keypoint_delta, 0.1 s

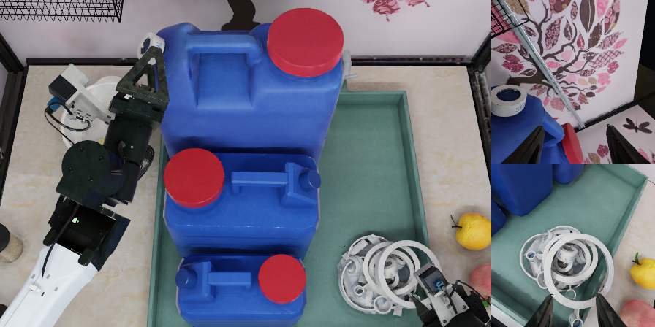R 316 914 159, -26 70 66, 82 -19 53, 44. L -135 593 419, 23 -20 95, 33 -91 -26, 66. Camera 1076, 0 91 41, 100 0 0

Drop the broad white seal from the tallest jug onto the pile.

R504499502498509489506511494 L500500500501496499498504501
